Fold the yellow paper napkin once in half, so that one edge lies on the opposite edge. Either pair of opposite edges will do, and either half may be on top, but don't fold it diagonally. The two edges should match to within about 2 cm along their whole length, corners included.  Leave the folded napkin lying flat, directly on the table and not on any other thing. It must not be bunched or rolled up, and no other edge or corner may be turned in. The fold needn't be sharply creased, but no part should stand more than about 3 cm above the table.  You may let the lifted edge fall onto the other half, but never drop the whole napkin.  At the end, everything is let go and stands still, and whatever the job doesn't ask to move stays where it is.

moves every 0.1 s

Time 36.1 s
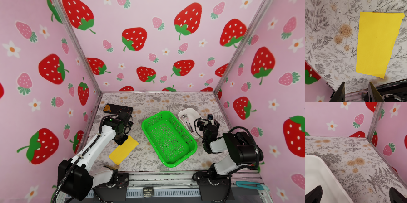C550 R596697372535521591593483468096 L441691331480597514576524440033

L502501504
L502501504
L502500504
L502500504
L502500504
L502500504
L502500504
L502500504
L502500504
L502499504
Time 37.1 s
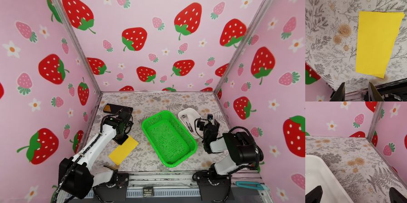C550 R596697372535521591593483468096 L441691331480597512576523440033

L501499503
L501499503
L501499502
L501499503
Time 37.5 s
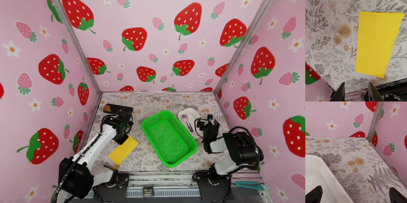C550 R596697372535521591593483468096 L441691332480597512576523440033

L501499503
L501499502
L501499503
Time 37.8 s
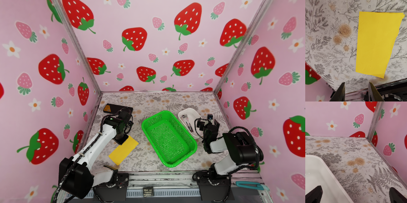C550 R596697372535521591593483468096 L441691332480597512576523440033

done
